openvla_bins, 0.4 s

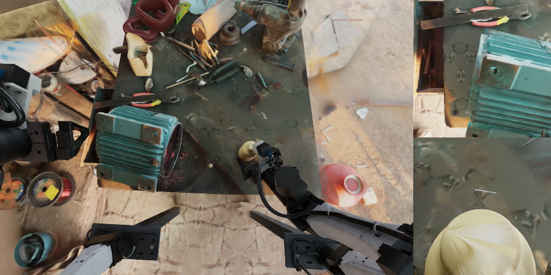R 151 53 633, -42 -60 69, 87 -48 11, 91. L -292 -12 373, 6 -22 97, 100 4 -5, 92. Camera 669, -2 -27 -96

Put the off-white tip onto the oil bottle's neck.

128 120 82 76 152 136 255 128 128 128 128 128 128 255
